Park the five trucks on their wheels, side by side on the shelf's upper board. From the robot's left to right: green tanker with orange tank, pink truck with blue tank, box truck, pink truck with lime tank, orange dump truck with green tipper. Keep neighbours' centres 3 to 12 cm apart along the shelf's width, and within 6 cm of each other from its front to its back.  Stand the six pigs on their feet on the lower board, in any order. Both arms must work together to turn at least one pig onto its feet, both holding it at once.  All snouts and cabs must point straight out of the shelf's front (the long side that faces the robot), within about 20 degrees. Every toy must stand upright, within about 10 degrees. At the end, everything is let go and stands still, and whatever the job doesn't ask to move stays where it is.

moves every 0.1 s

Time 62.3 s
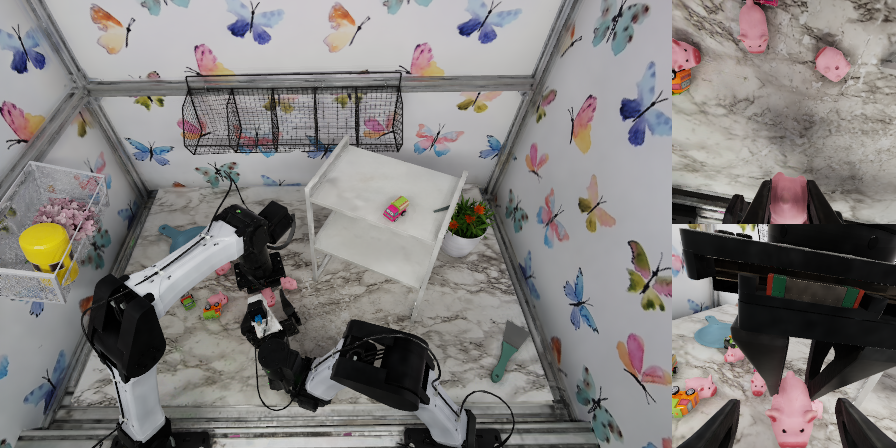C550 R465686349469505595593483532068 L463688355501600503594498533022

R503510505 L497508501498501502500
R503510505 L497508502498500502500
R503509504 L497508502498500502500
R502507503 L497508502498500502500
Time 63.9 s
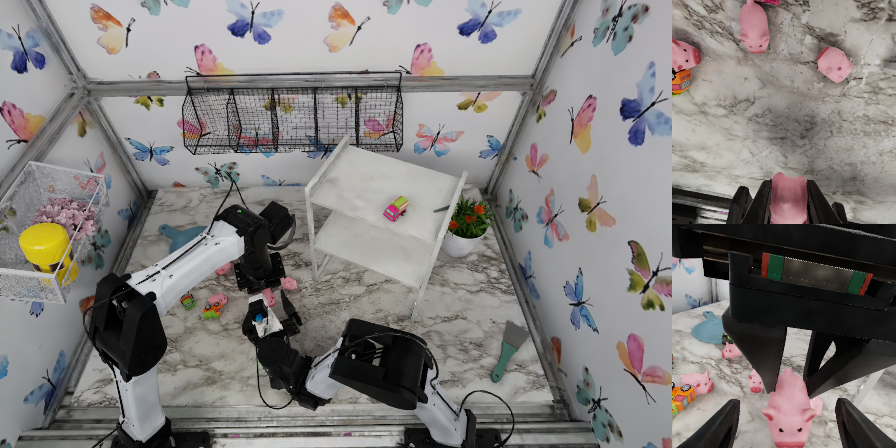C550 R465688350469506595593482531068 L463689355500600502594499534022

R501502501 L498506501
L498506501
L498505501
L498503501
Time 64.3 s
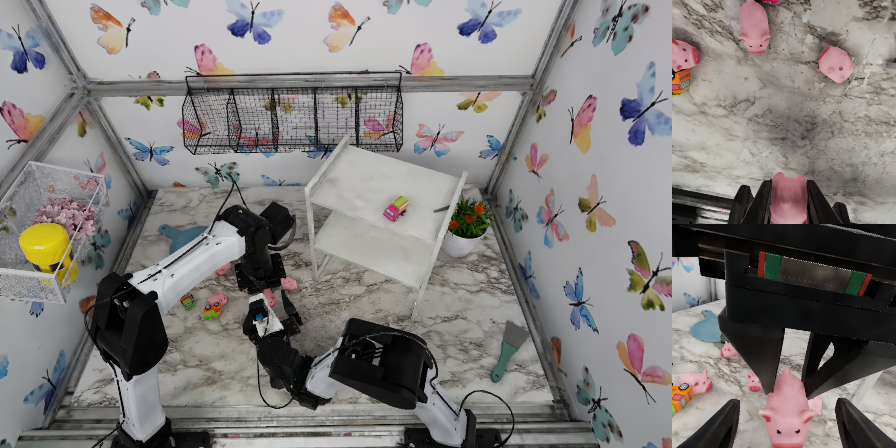C550 R466689351470507595593482531068 L463690355500600502594500534022

L498503501
L498503501
L498502501
L499502500
R499498496 L499502500
R498495493 L499502500
R498495493 L499502500
R500495496 L499502500
R500494496 L499502500
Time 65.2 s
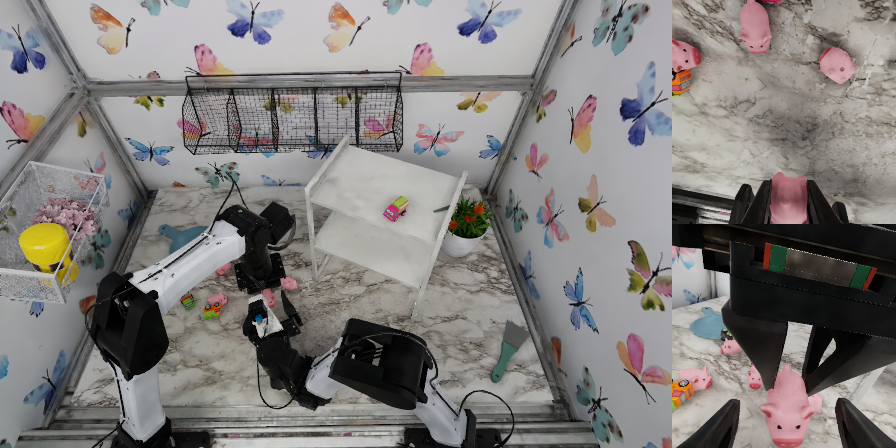C550 R465689350469508595593481532068 L463690355500600501594500534022

R500493497 L499502500
R500493496
R500493497
R500493497
R500493497
R500493496
R500493497
R500493497
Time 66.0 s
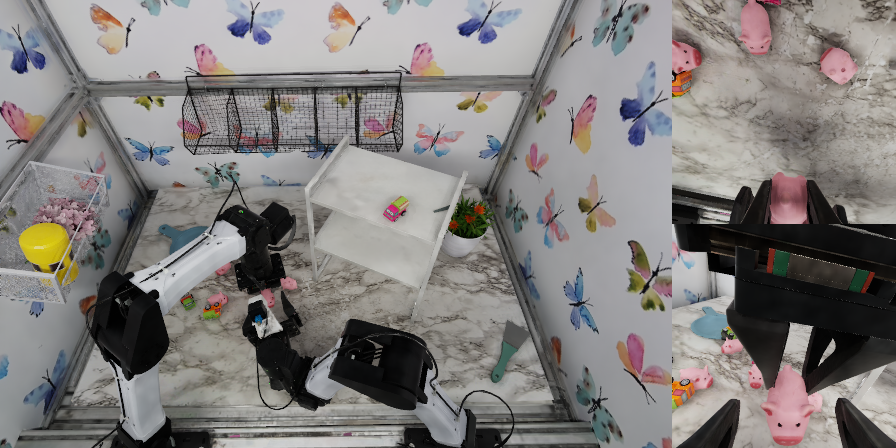C550 R465690350469508595593481532068 L463690355499600501594500533022

R501493498
R501493498
R500493498
R501493498
R501493498
R500493498
R500493498
R500493498
R500493498
R500493498
R500493498
R500493499
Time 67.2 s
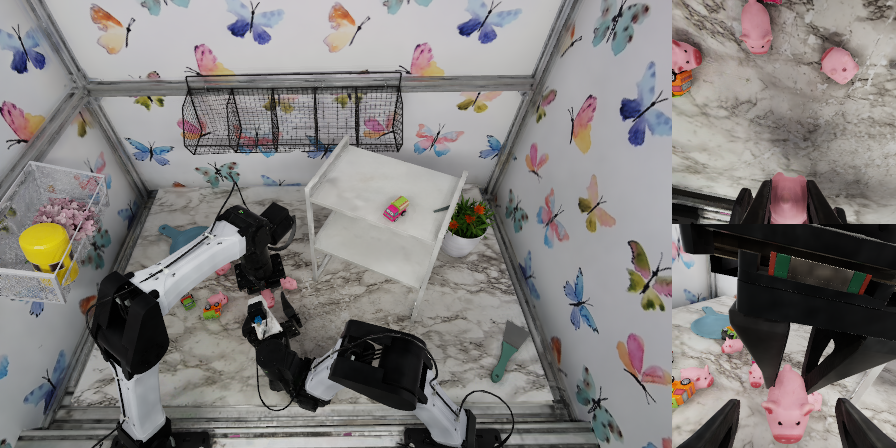C550 R465689349470508595593481531068 L463691355499600501594501533022

R501493500
R501494500
R500494500
R500495500501500502460
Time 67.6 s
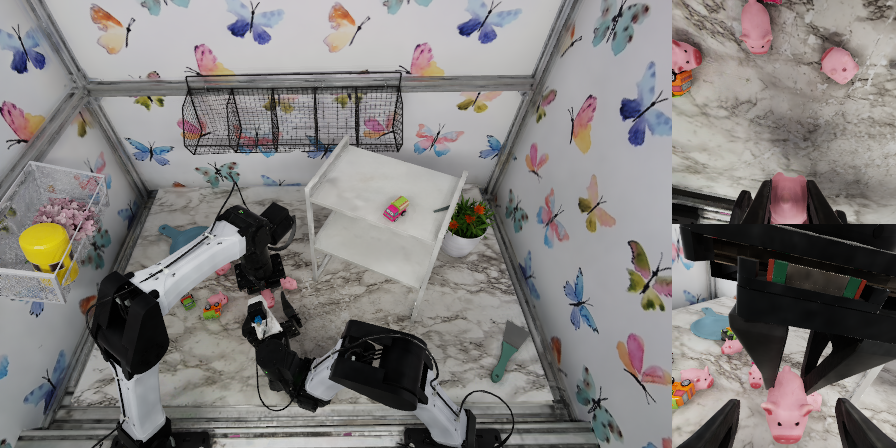C550 R465689349470508595593481531068 L463691355499600501594501533022

R500495500501500502460
R500495500501500502470
R500495500501499501491
R500495500501499501495
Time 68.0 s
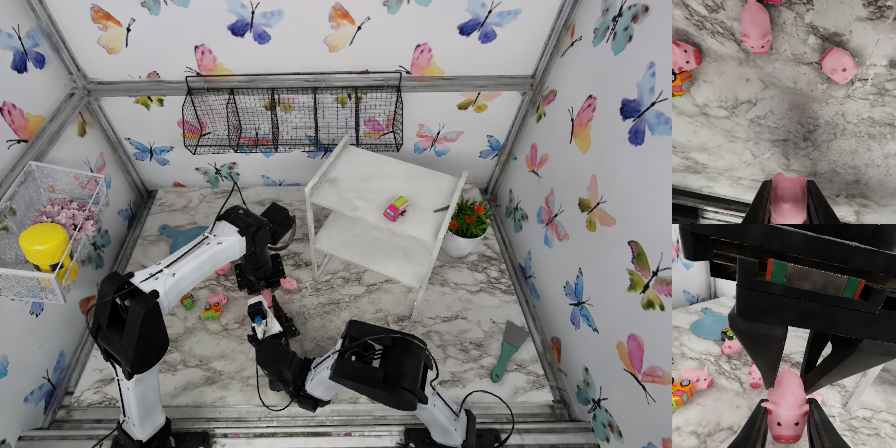C550 R465689349470508595593481531026 L463691355499600501594501533022

R500495500501499502495
R500495500500499501495
R500495500500499501505
R500495500
R500495500
R500495500
R500495500
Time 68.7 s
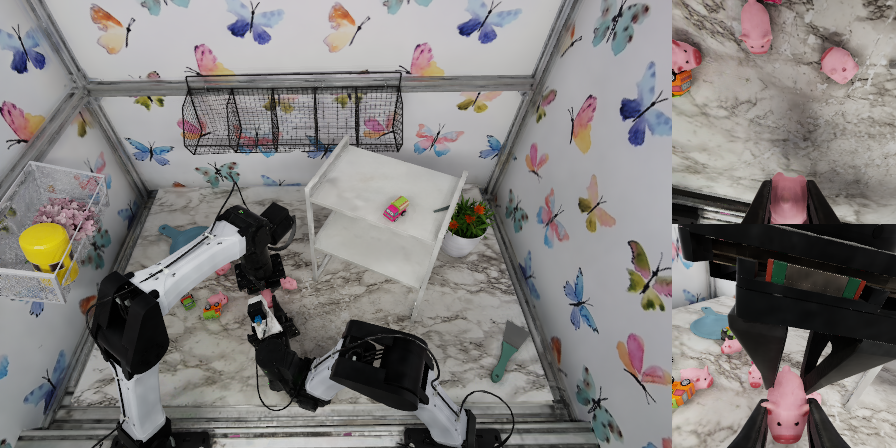C550 R465689349470508595593481531026 L463691355499600501594501533022

R500495500
R500496500
R500496500
R500496500
R500496501
R500496501
R500496501
R500496501
R501496501
R500496501
